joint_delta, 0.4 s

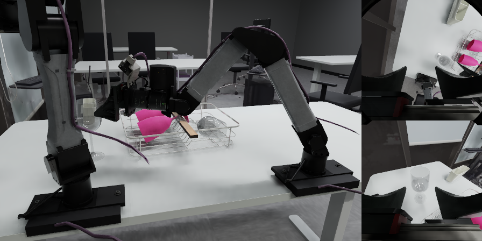R joints 68 122 72 52 2 -1, 234 249 173, 41 91 3, 91 -41 1, 87. L joints 33 85 112 -86 5 10, 243 456 326, 47 19 -86, 36 -93 -1, 87. Camera -539 190 401, 92 -21 -34, -22 -98 0

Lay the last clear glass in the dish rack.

R505509486506511508501 L500500500500500500501
